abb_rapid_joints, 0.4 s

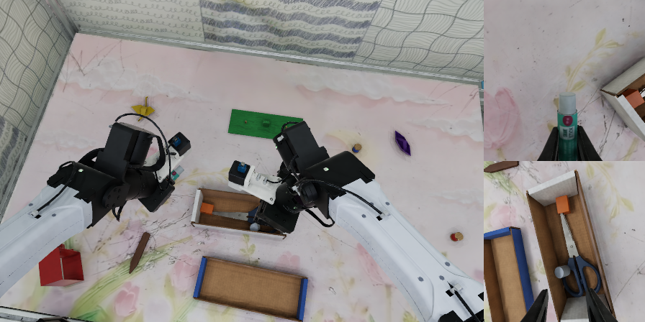R joints 34 113 89 -55 -24 -38, 303 -13 99, -10 44 -89, 95 -23 -22, 39. L joints -14 90 55 -30 5 21, 341 197 77, 36 -22 -91, -59 -81 -4, 18. Camera 150 12 767, 35 4 -94, 15 -99 1
T_ROB_R: MoveAbsJ [34.0,112.7,88.7,-55.5,-24.3,-37.7], vmax, fine, tool0;
T_ROB_R: g_MoveTo 38.6;
T_ROB_L: MoveAbsJ [-14.4,89.7,54.9,-30.1,5.0,20.8], vmax, fine, tool0;
T_ROB_L: g_MoveTo 18.2;

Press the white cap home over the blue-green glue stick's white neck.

T_ROB_R: MoveAbsJ [38.8,115.6,93.3,-60.6,-9.1,-52.4], vmax, fine, tool0;
T_ROB_R: g_MoveTo 38.7;
T_ROB_L: MoveAbsJ [-13.7,94.5,55.6,-31.4,4.7,19.9], vmax, fine, tool0;
T_ROB_L: g_MoveTo 12.8;
